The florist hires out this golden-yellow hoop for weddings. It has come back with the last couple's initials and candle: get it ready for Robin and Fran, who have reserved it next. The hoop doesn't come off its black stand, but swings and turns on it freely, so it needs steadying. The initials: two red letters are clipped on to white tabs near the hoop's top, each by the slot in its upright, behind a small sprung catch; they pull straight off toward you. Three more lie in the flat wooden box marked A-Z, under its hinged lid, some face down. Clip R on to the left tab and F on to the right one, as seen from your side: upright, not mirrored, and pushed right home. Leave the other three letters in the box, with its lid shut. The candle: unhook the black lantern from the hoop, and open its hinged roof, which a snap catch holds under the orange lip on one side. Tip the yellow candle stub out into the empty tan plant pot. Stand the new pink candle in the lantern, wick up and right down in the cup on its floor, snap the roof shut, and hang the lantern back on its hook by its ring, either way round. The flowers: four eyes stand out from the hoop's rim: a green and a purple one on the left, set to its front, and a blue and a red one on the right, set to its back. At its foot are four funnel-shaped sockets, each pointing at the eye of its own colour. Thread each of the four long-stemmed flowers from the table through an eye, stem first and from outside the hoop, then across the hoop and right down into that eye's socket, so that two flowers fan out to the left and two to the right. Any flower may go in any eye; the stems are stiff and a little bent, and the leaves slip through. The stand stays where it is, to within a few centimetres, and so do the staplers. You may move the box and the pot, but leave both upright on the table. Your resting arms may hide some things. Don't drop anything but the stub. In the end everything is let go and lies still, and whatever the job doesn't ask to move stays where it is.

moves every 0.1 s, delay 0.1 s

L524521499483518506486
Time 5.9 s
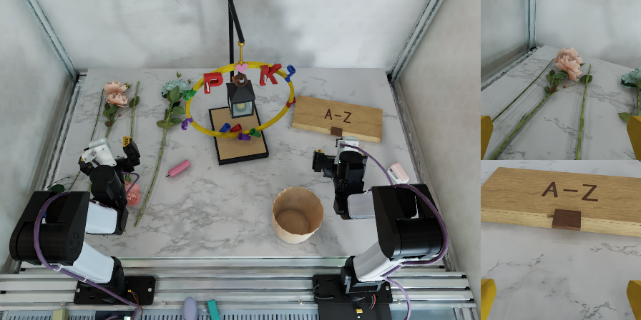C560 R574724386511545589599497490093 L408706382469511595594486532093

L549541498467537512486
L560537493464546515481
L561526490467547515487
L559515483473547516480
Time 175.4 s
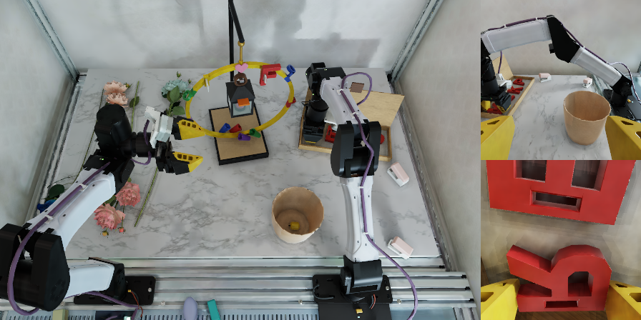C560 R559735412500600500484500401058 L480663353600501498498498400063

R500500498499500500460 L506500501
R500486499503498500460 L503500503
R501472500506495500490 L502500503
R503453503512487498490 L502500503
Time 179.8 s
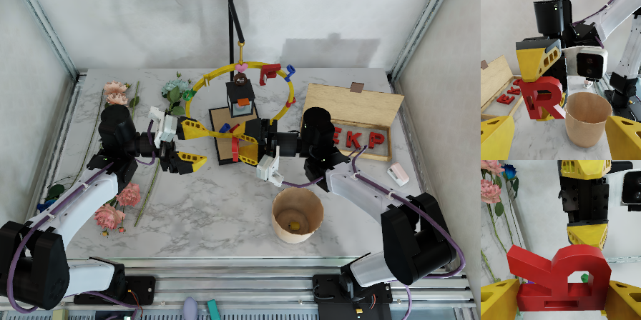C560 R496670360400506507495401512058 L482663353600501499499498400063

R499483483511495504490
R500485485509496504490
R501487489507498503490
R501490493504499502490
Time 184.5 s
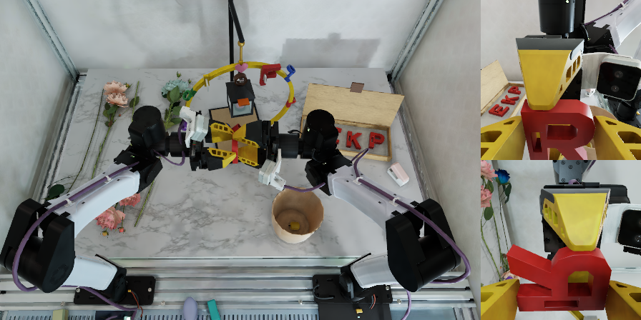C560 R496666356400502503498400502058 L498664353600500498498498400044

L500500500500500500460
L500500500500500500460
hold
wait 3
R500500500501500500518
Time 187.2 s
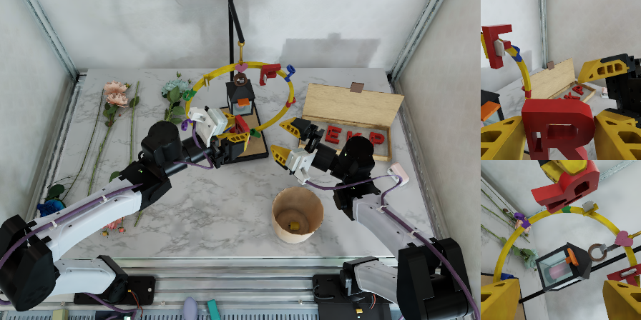C560 R522671367415497552529414543058 L502660364582504557557499418044

R533495536477537530494 L463491527501442503490
R535495537479538531492 L461487524502442502490
R538495537481539532495 L462489522502443501490
R538497540483538534500 L465497521501445502490
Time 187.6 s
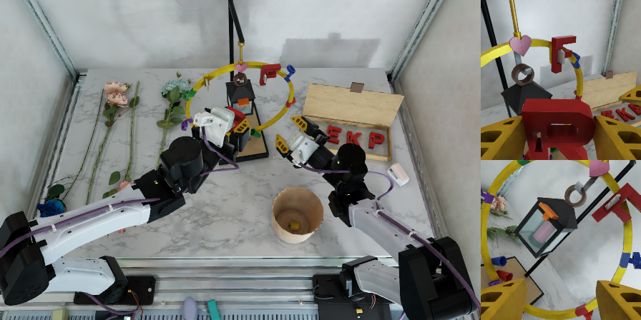C560 R527674375434498575557434549049 L498655368551502586586500449044

R538501543483538535500 L466499519501447501490
R530501546486533532500 L475498524502455500490
R521491548492528529500 L484498528502463500490
R513482552498521523500 L484499532501473500490
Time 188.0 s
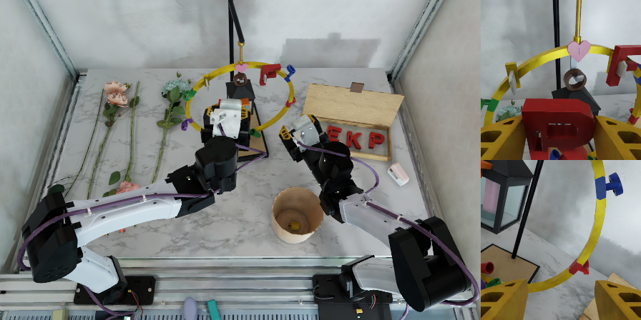C560 R535683387464506593587465536047 L494654376501501600600502499044

R508479553502516517500 L480501534500481501490
R506476538505511512500 L479502525500487501490
R507474522507508509500 L485502515500492502490
R508473511508506507500 L496505506499497502490
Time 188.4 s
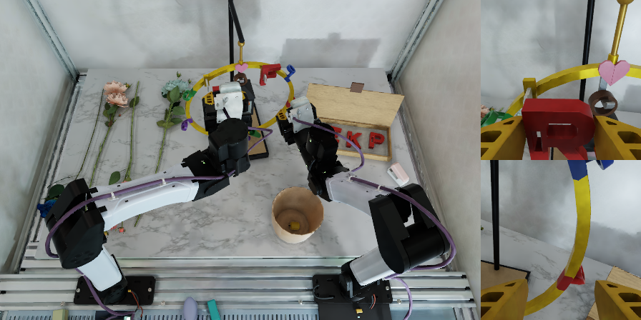C560 R535685400475510596593477527047 L489653384483500598598500517044

R507473509508506506500 L500506503499498503490
R507473509508505506500 L500506503499499503490
R507473509508505506500 L500506504499499503490
R505477507507504505500 L500506503498499503490
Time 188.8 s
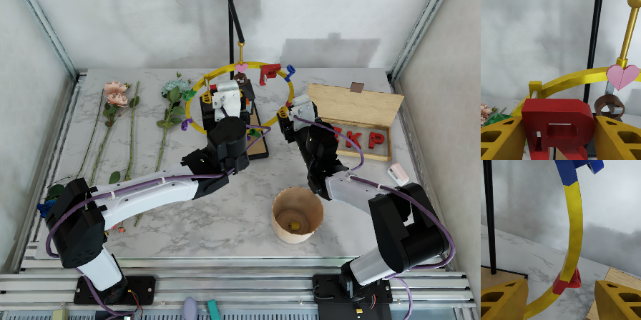C560 R536683400477507597595478524047 L489653385481500598598499519044

R504486505505503503500 L501505502
R503496503 L501503501
R502501502
R501502501 L500502500
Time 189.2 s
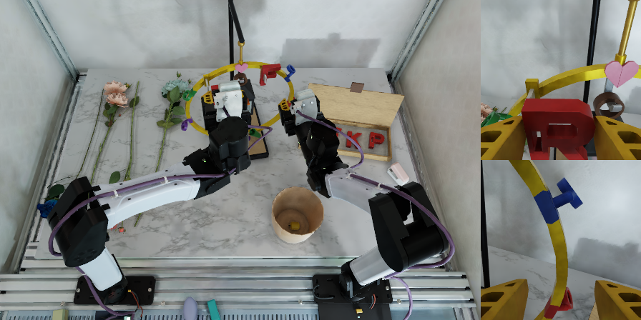C560 R536678402479501598596481520047 L489654385481500598598500519044

L500503500
L500502500
hold
hold
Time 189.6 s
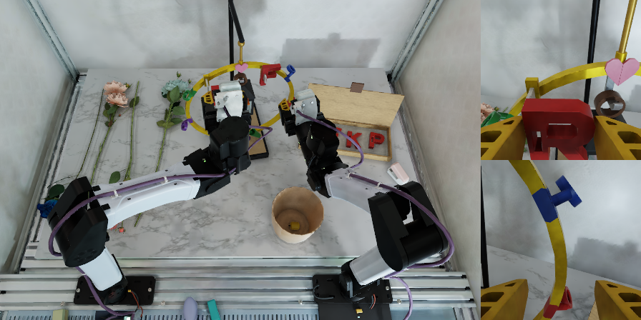C560 R537678402480501598596481520047 L489654385481500598598502519044

hold
hold
R498501508
R496500515
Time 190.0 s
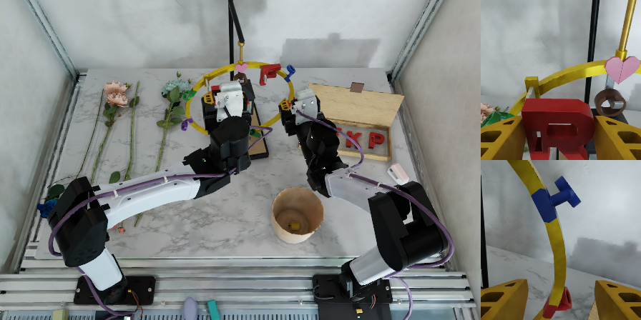C560 R537678402480501598596481520047 L489654385481501598598503519044

R496501516
R495502513
R495503511
R495503511
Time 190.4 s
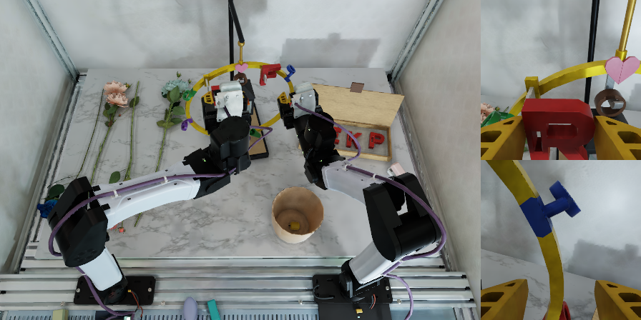C560 R536677407481500598596481519047 L489654385481501598598503519044

R496504509
R496505508
R496505507498498499500
R495505508498498499500
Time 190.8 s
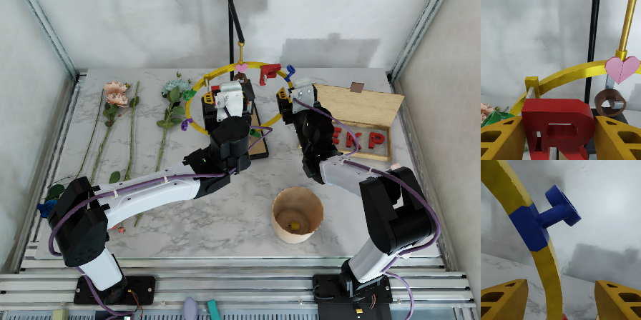C560 R536677411482500598597481518047 L489654385481501598598503519044

R495506507498498499500
R495507504497498499500
R496509501497498499500
R496508500497498499500
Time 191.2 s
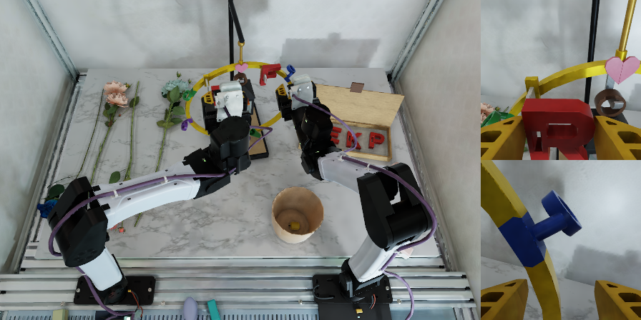C560 R536676413482499598597481517047 L489654385481501598598503519044

R496508500497498499500
R497508500497498499460
R497507500497498499460
R497506500498498499476
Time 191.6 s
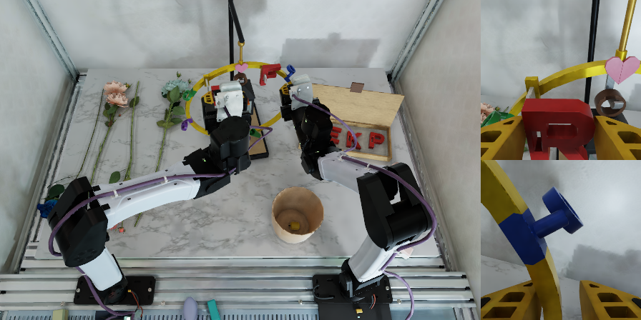C560 R535677413482500598597481518025 L489654385481501598598503519044

R502504500499500501490
R504502501499502501490
R504501500499502501490
R504501500
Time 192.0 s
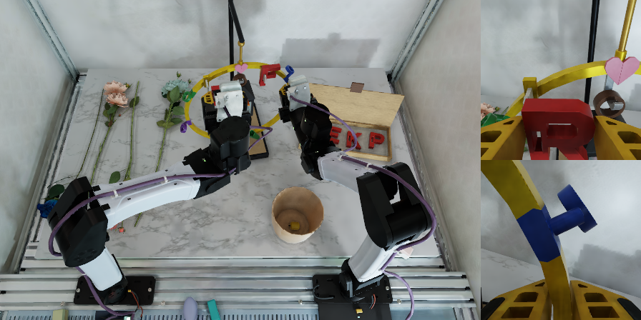C560 R533678413477501597595479522011 L489654385481501598598503519044

R504502501
R504501501
R504501500
R504501500
R504502500
R504501500
R504501500
R503501500
R504501500
R504501500
R503501500
R503501500 L498499501
R503501500 L496499502501499500490
R503501500 L494498503
R503501500 L492497504501498499490
R503501500 L491497504
R503501500 L491496504501498499490
R503501500 L492497503
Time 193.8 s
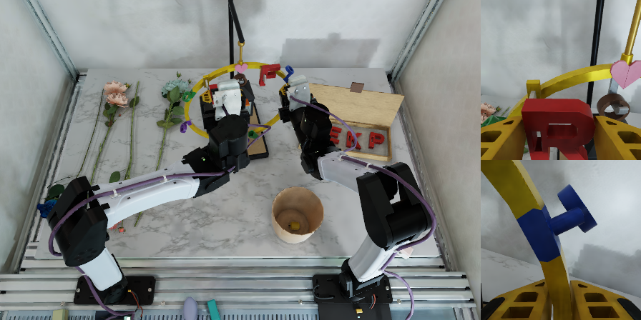C560 R533678413477501597595479522011 L488654386480500598598502520044

R504501500 L494496502
R504501500 L495496501
R503501500 L496497500
R504501500 L496496500
R504501501 L496497500
R503501500 L496497500
R504501500 L497497500
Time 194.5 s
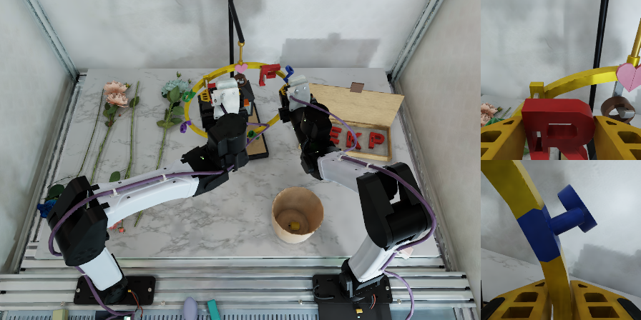C560 R533678413477502597595480523011 L487654387479500598598502521044

R504501501 L498498499
R504501501 L498498499
R504501500 L499499499
R504501500 L499499499
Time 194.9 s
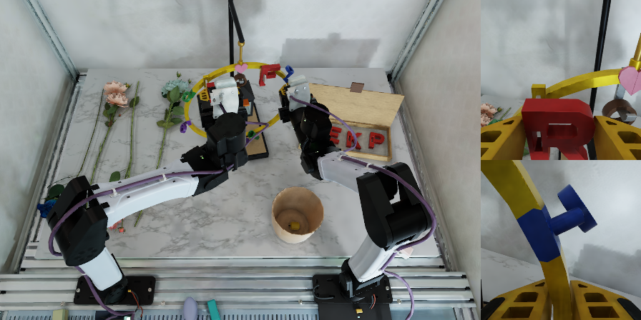C560 R533678413477502597595480523011 L486653387478500598598501522044

R504501500
R504501501
R504501500
R504501500
R504501500
R504501500 L500502500
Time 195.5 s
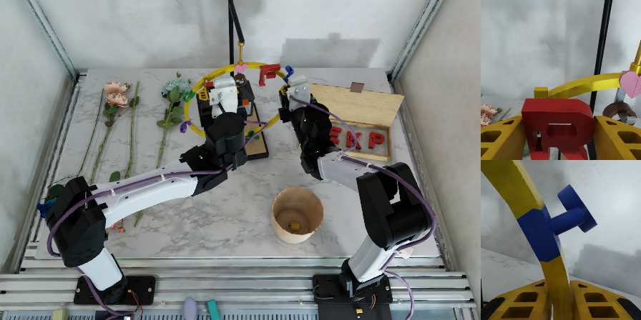C560 R533678413477502597595480523011 L486653387478500598598500522044

R504501500 L500502500
R504501501 L498502501
R504501500 L496502503500499501490
R504501500 L495501504
R504501500 L494500504500498501490
R504501501 L497500503
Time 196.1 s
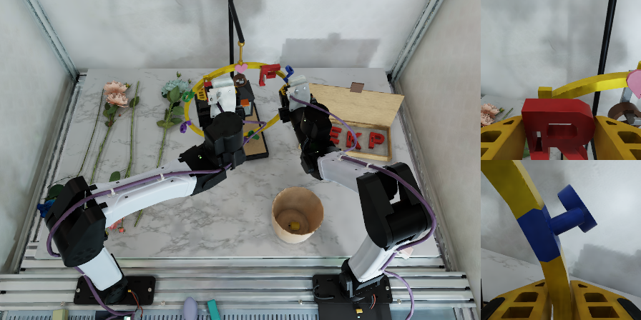C560 R533678413477502597595480523011 L485653387477500597597501523044

R504501501 L497500502
R504501501 L499500505
R504501501 L500501507
R504501501 L500501509499498501490
R504501501 L500501512
R504501500 L499501514498498501490
R504501501 L499502516497498501490
R504501501 L498503518496498502490
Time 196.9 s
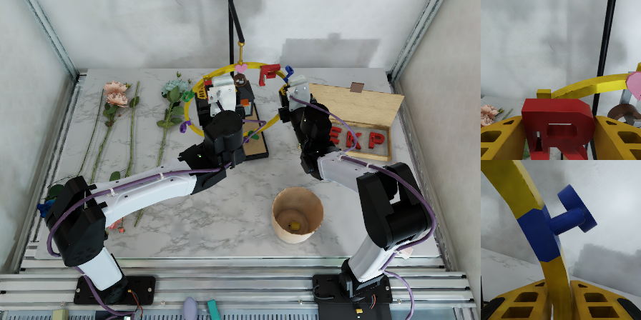C560 R533678413477502597595480523011 L485653388478500598598502522044

R504500501 L498502519496498501490
R504500501 L498503518497498501490
R504500501 L498503518497498500490
R505500501 L498503515498498500490
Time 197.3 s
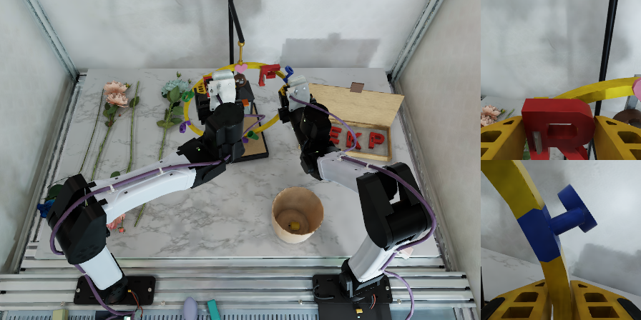C560 R533678412477502597595480523011 L484653391478502597597504522044

R505500501 L499503512
R505500501 L500503509
R505500501 L500503508
R505500501 L500503508
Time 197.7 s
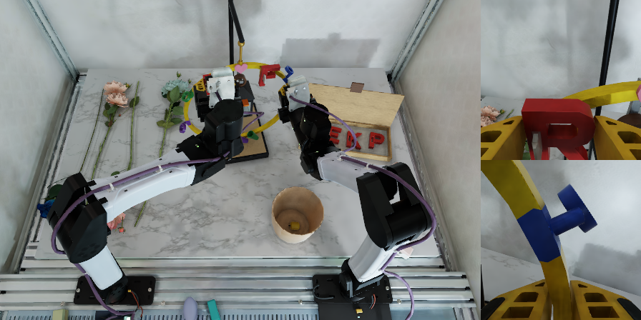C560 R533678412477502597595480523011 L484653392478503598598504522044

R505500501 L500503506
R504500501 L500503504
R503500500 L499503503
L499503502
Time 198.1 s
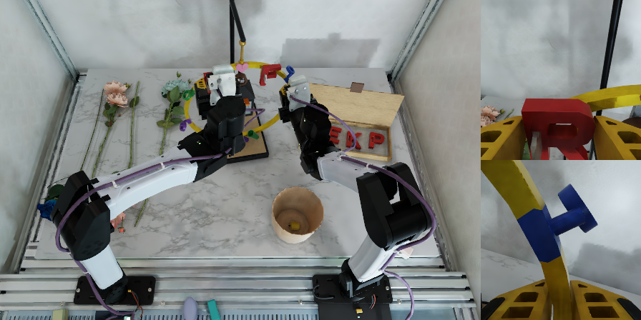C560 R534678413479502598596480521011 L484653394477504597597504523044

L499503502
L499503501
L499503501
L499503501
L499503501
L499503501
L499503501
L499503501
L499503501
L499503500499500501522
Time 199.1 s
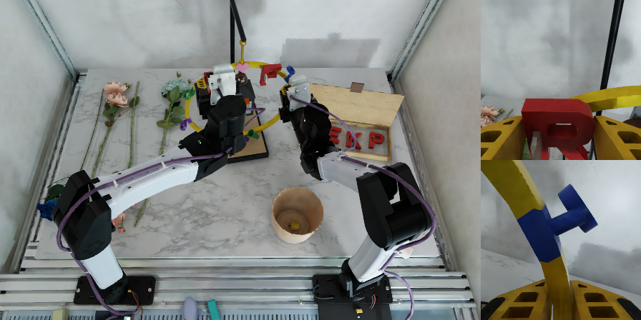C560 R534678413479502598596480521011 L484653394477504597597503523044

L499502500499500501522
L499502500499500501520
L506500496
L506498496
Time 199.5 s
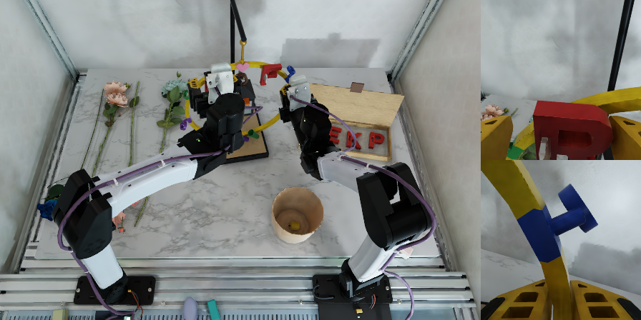C560 R534678413479502598596480521011 L482654396474504597597505526065

L506498496
L507503482498501503500
L508507469495500506500
R500500500500499500532 L505509456490506514500
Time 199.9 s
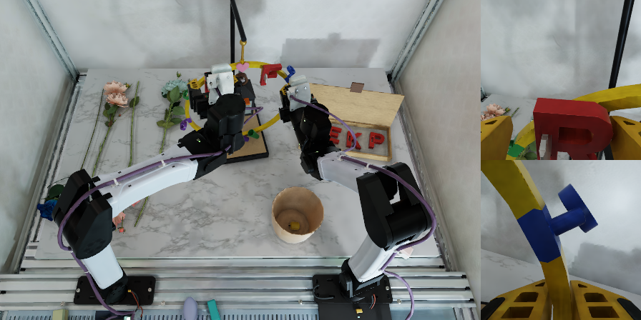C560 R534678413479502598596480521011 L483655394474505596596507526065

R500500500500499500532 L499508448485512520500
R498499499501499498523 L464499454482513522495
R482495495503493496500 L438494463479512521495
R482499480502492494500 L425511476475510520493
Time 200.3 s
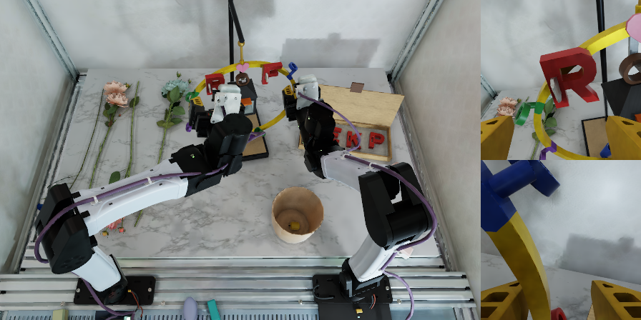C560 R540680414487504599598485514042 L484658382481513597596525516064

R488504465500493492500 L423531487471507520495
R495518449493492484500 L432556493466507519494
R501525444488491476500 L440568495463507516500
R517518456485492467491 L443569495462506510494
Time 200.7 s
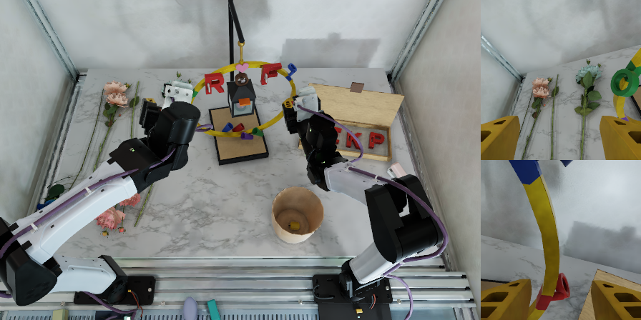C560 R540683406485509598597481517042 L457658379477530593591540509055

R529514468482492460491 L445563494463505504500
R540512487479492457486 L446557495464503498494
R549510501476493456491 L448556498465503494500
R546502517474492459487 L450554503466502490495
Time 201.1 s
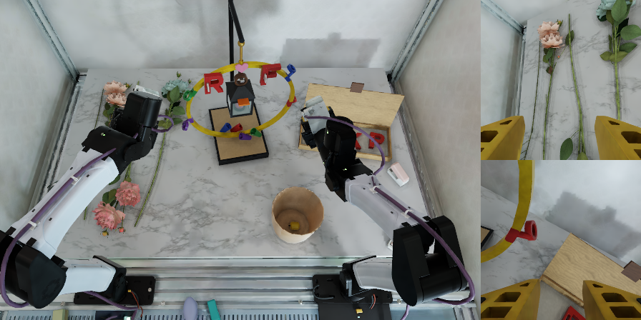C560 R553685396492531595586453522028 L430679380468563571588547498047

R544500525473490461491 L451548507469502487500
R537508530470488465489 L451542507473503485500
R533515529468487469493 L451540507476503483500
R525518527469484473493 L451542503478505482500
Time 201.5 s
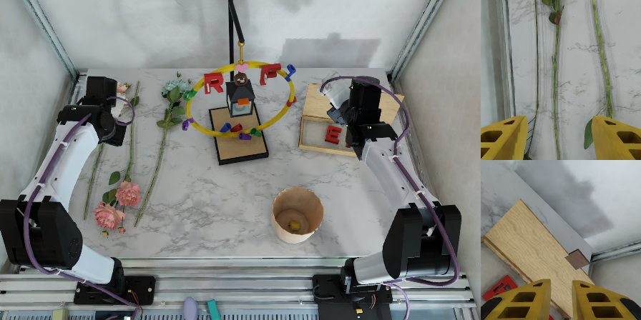C560 R570679405506548588569434531014 L410693383469583546592538494043

R521517526471483476500 L452543502480506481500
R518519526473480478494 L449545498484503481500
R515521526474479480500 L446544497486500482500
R514525527476476481500 L468528497492502486500
